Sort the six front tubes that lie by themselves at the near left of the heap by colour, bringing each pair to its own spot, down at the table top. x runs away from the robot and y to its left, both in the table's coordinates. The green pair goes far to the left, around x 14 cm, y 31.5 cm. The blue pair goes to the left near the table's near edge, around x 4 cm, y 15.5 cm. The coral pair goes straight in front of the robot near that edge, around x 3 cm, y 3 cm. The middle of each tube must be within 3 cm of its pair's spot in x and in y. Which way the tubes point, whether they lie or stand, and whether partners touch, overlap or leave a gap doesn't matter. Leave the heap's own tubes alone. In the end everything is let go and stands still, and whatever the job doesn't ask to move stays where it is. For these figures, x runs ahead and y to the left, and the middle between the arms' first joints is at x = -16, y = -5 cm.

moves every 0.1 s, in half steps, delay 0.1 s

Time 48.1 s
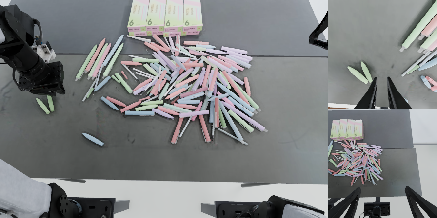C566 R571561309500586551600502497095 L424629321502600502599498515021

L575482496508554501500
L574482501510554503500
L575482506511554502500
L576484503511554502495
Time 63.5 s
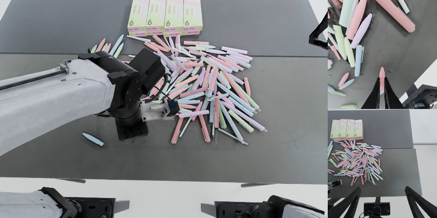C566 R571561309500586551600502497095 L482627290502600499523499403010

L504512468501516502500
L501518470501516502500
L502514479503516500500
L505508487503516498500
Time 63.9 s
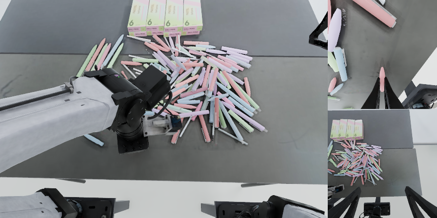C566 R571561309500586551600502497095 L482631284500600497517497401010

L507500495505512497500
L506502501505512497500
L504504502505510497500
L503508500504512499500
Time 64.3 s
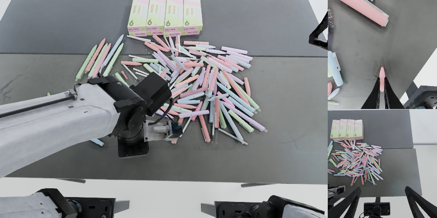C566 R571561309500586551600502497095 L483633284501600498513498401010

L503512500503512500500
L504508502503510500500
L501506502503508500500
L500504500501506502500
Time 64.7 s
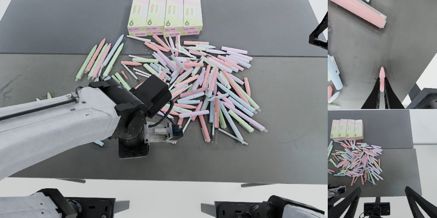C566 R571561309500586551600502497095 L483634284502600499510499401010

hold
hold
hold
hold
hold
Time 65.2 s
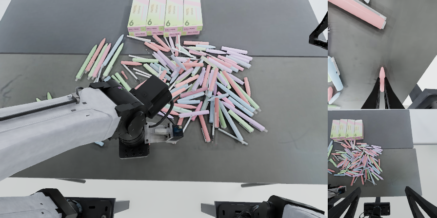C566 R571561309500586551600502497095 L483634284501600499509499400010

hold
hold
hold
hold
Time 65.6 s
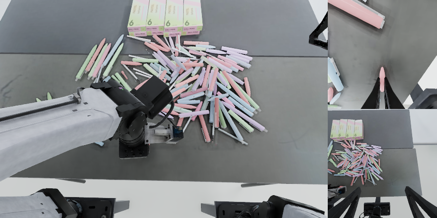C566 R571561309500586551600502497095 L483634284501600499508499400010

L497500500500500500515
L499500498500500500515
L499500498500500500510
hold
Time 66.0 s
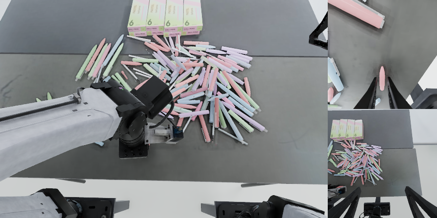C566 R571561309500586551600502497095 L483634284501600499508499400024

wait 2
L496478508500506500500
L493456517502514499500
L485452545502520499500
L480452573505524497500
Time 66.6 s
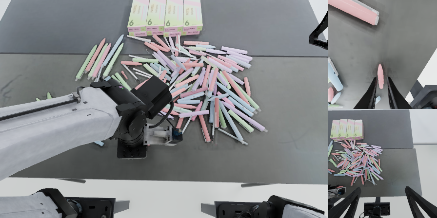C566 R571561309500586551600502497095 L482632284499600498502498400024

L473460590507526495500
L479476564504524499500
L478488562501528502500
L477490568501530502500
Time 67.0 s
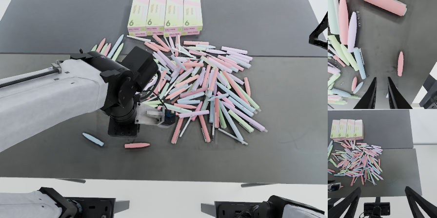C566 R571561309500586551600502497095 L478628295501600501492501400024

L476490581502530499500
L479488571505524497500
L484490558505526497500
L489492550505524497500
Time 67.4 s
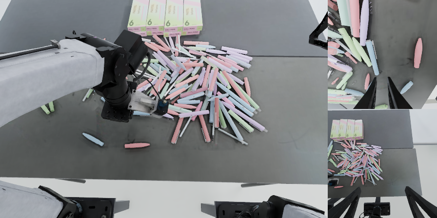C566 R571561309500586551600502497095 L474628305500600500481500402024

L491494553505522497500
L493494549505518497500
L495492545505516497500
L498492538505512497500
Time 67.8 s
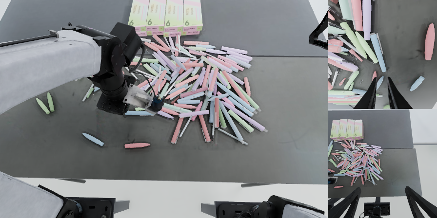C566 R571561309500586551600502497095 L472629310500600500472500404024

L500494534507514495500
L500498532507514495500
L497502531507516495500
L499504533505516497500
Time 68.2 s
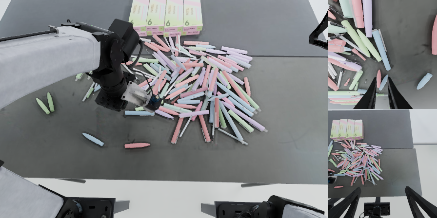C566 R571561309500586551600502497095 L471630312500600501464501407024

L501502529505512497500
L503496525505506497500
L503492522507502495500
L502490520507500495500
